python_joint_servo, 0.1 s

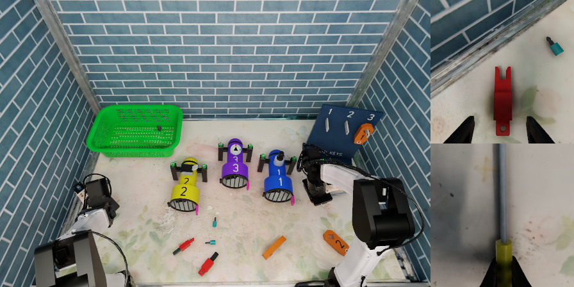R joints 3 105 62 -43 20 80, 324 -341 16, 8 -33 -94, -98 -21 -1, 16. L joints 20 79 31 -7 -20 -26, 274 458 43, 40 49 -77, 78 -63 0, 56. Camera -106 45 886, 63 0 -78, -1 -100 0
right.servo_j([0.056, 1.825, 1.078, -0.753, 0.341, 1.403])
right.gripper.move(0.016)
left.servo_j([0.344, 1.380, 0.541, -0.126, -0.341, -0.456])
left.gripper.move(0.056)

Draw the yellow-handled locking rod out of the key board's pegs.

right.servo_j([0.055, 1.821, 1.079, -0.751, 0.342, 1.403])
right.gripper.move(0.000)
left.servo_j([0.343, 1.377, 0.545, -0.121, -0.346, -0.457])
